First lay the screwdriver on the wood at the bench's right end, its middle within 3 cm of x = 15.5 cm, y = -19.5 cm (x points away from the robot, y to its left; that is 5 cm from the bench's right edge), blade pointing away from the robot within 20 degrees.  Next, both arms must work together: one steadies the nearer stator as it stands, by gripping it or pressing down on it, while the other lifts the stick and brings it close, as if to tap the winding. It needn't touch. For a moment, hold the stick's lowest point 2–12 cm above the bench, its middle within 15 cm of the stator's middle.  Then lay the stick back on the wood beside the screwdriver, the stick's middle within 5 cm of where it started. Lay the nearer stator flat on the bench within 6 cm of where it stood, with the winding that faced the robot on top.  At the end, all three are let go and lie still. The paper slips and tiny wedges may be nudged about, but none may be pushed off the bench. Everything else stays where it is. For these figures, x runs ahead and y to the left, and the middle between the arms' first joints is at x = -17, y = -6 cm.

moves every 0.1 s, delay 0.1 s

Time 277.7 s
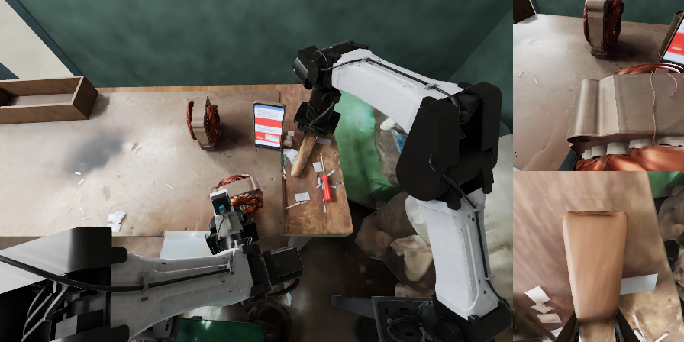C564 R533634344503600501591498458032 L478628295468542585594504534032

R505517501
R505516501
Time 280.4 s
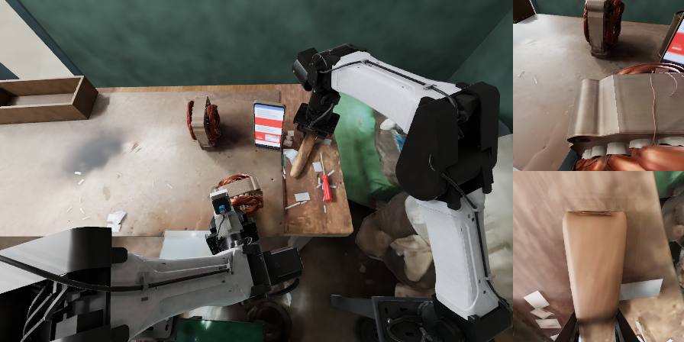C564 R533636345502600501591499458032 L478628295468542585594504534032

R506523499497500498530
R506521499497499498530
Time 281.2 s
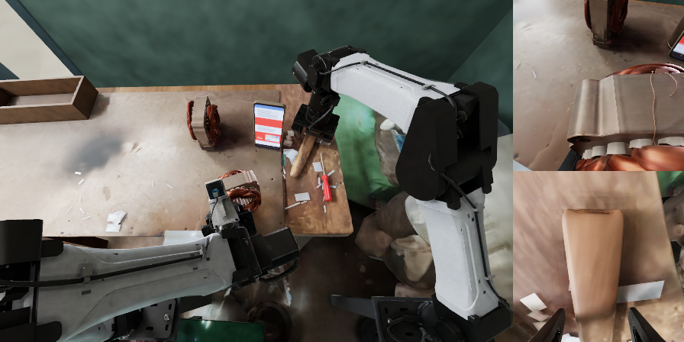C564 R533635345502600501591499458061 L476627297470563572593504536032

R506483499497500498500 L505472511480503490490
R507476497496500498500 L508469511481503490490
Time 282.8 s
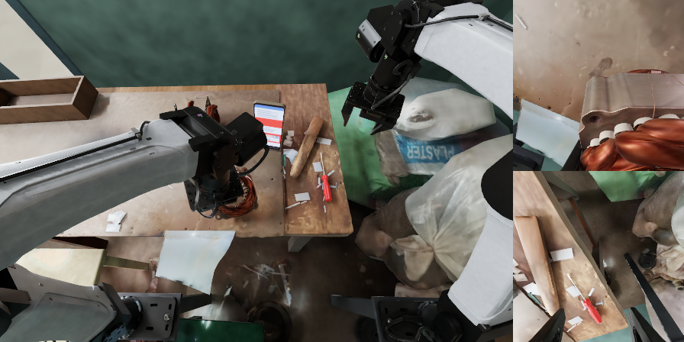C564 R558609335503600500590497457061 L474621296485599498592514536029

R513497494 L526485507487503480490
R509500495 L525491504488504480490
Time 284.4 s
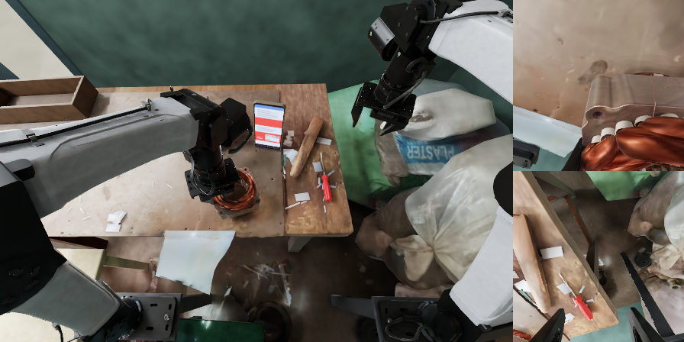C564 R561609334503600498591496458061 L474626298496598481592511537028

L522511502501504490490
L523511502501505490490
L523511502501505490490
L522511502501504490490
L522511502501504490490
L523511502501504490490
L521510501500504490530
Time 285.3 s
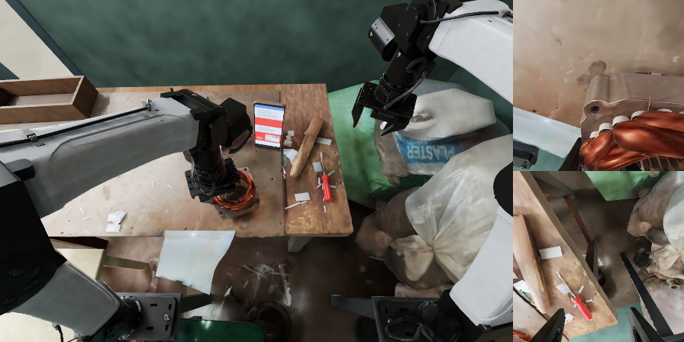C564 R562609334504600498591496459061 L477626299499599484593507537056

L501498494496502498500
L499490493496502499500
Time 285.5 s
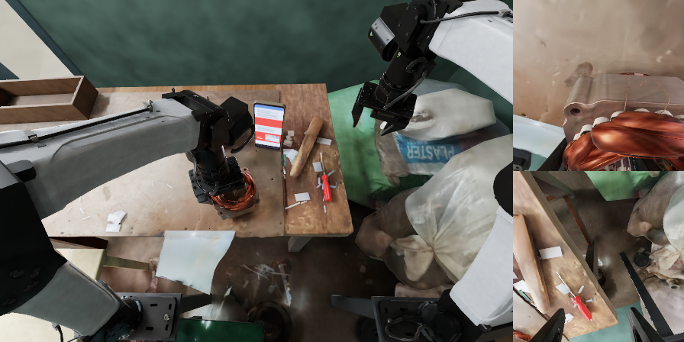C564 R562609334504600498591496459061 L477626299500599484593506537056

L501483493496503498500
L503465495498503497500
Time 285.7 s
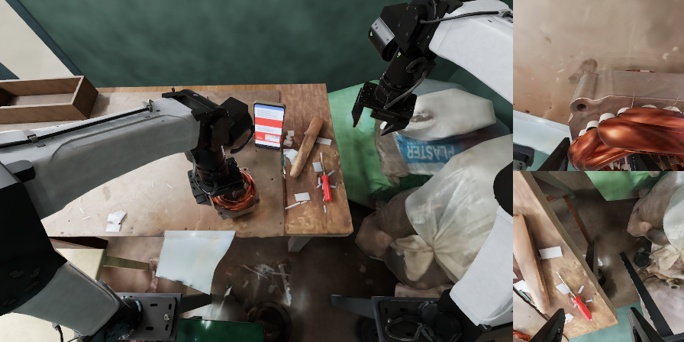C564 R562609334504600498591496459061 L476625298499598482593508537056

L503451495499503497500
L496439492504503498500
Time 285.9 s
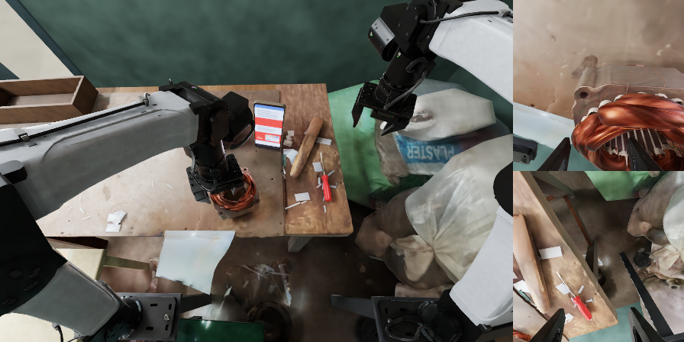C564 R562609334504600498591496459061 L477619299499598482593507537056

L489434486509503499500
L482445482511503501500
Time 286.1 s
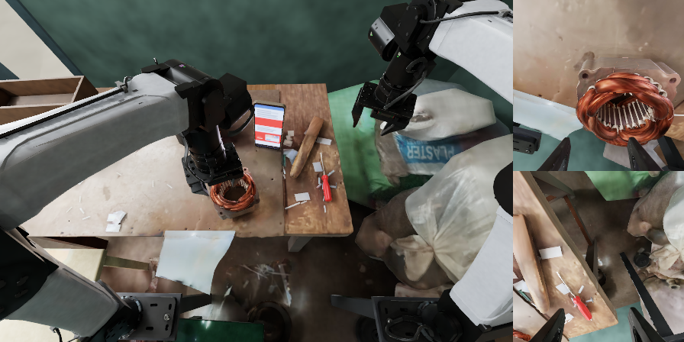C564 R562609334504600498591496459061 L476609300500599488593504537056

L482457483512502502500
L487474488510502502500
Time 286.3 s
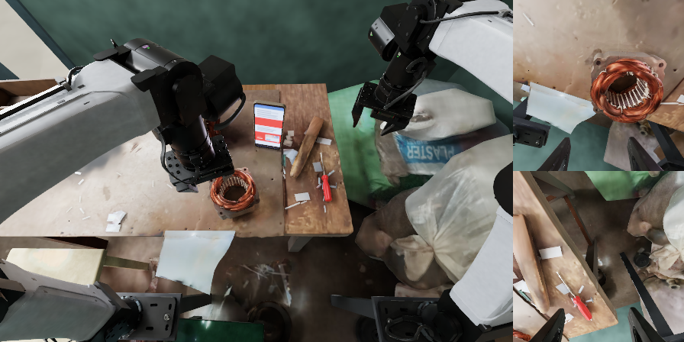C564 R562609334504600498591496459061 L473600297499600496593502537056

L491484492507502502500
L496494495504502501500
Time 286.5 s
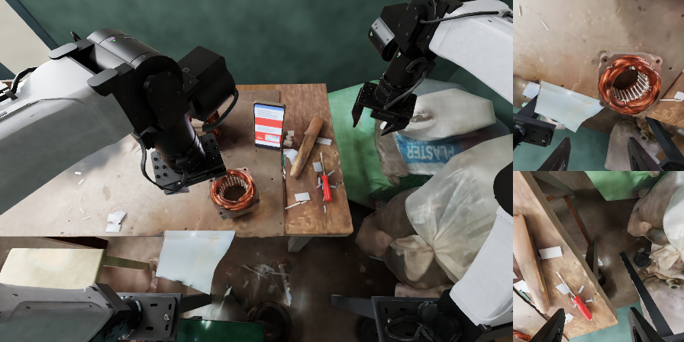C564 R562609334504600498591496459061 L471596296498600502593501537056

L499499496
L501502497
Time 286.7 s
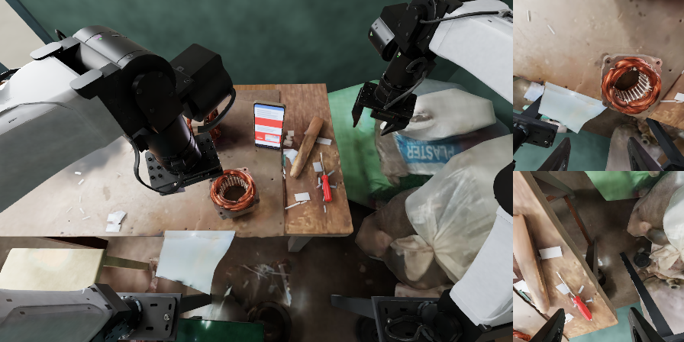C564 R562609334504600498591496459061 L470595296497600503593502537056

L502502497
L502502496
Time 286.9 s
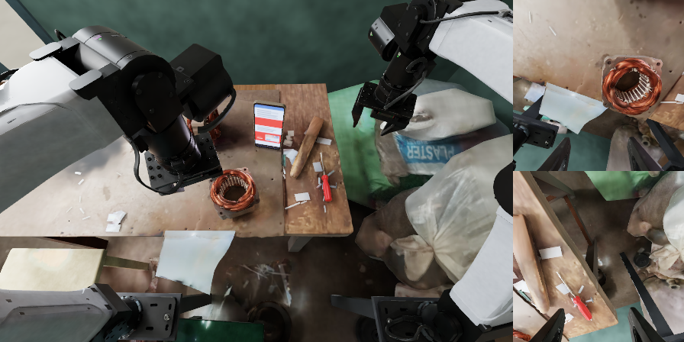C564 R562609334504600498591496459061 L470595296496600503593502537056

L502502496
L503502496
L503502496
L503502497
L503502496
L503502496
L503502496
L503501497
L503501497
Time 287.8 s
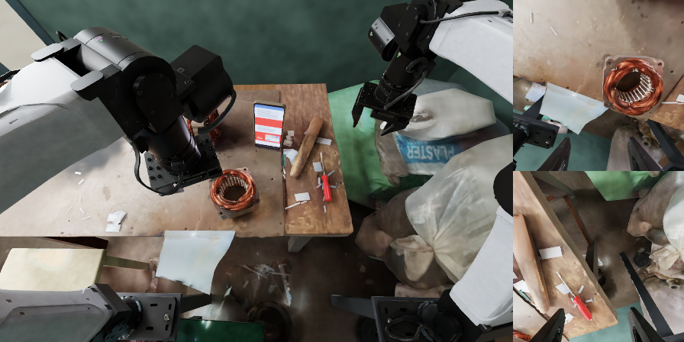C564 R562609334504600498591496459061 L470596296496600503593503537056

L503501498
L503501498
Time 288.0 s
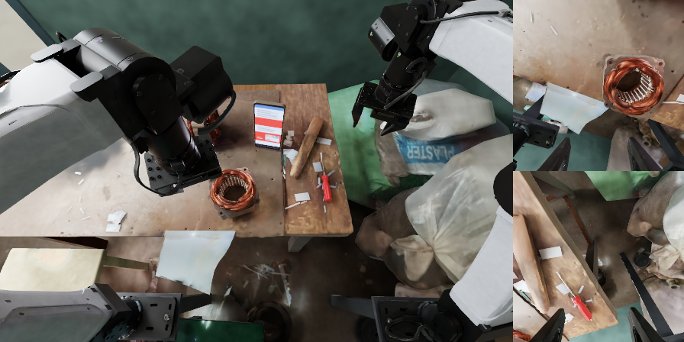C564 R562609334504600498591496459061 L470596295496600503593503537056

L504501498
L504501498
L504501498
L504501498
L504501498
L504501498
L504500499
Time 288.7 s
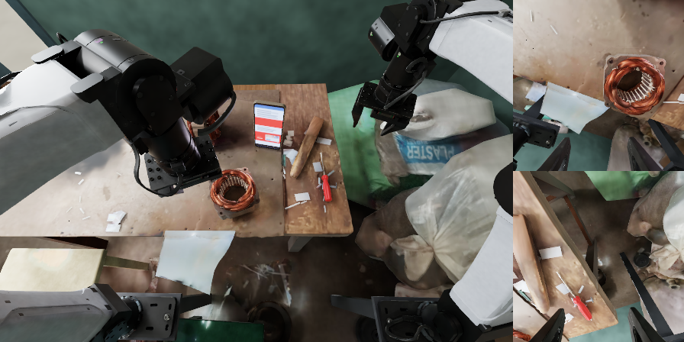C564 R562609334504600498591496459061 L470596295496600503593503536056

L503500500
L503500500
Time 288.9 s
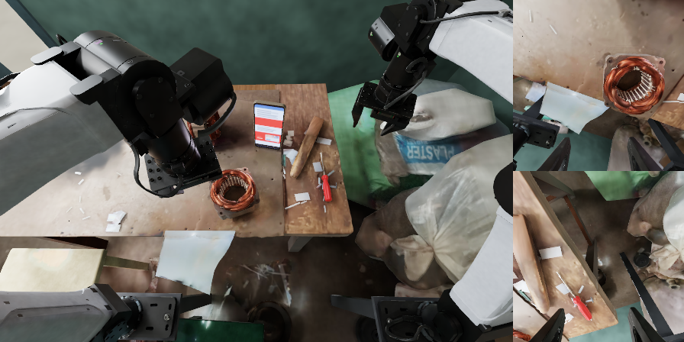C564 R562609334504600498591496459061 L470596295496600503593502536056

L503500499
L502500499
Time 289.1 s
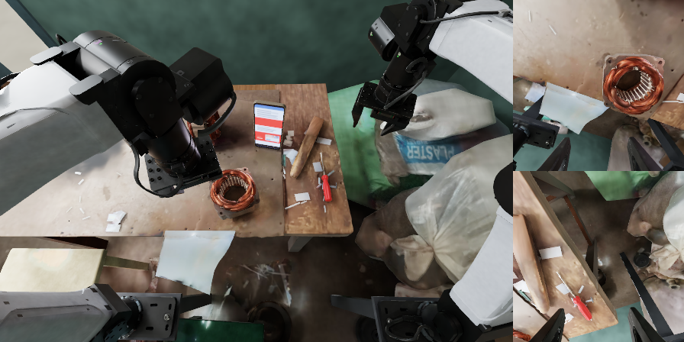C564 R562609334504600498591496459061 L470596295497600503593502536056

L502500499
L502500499
L502500499
L503501499
L502501500
hold
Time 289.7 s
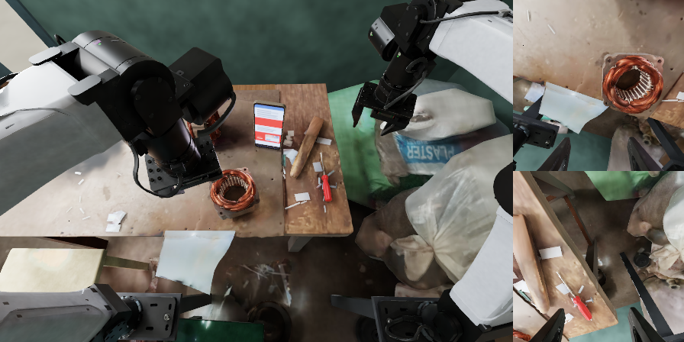C564 R562609334504600498591496459061 L470596295497600503593502536056

hold
hold
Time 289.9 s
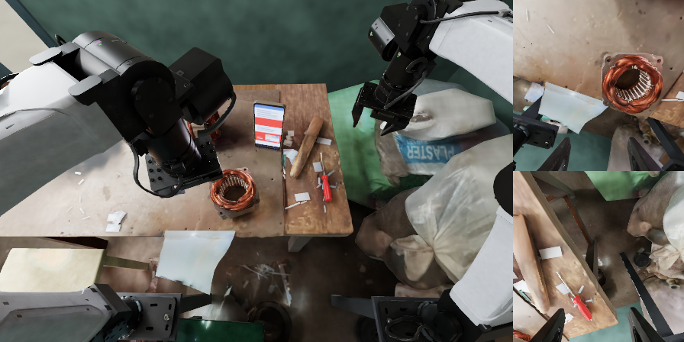C564 R562609334504600498591496459061 L471596295497600503594501535056

hold
hold
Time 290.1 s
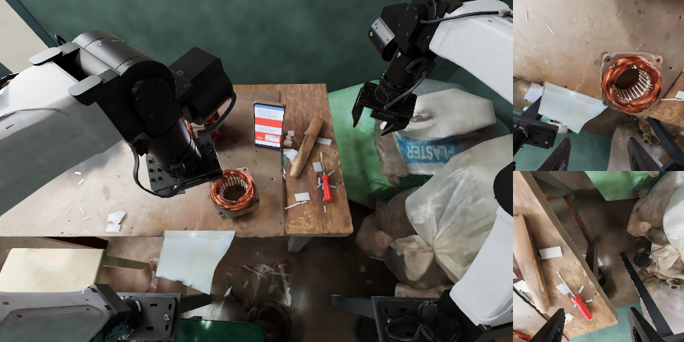C564 R562609334504600498591496459061 L471596295498600503594501535056

done
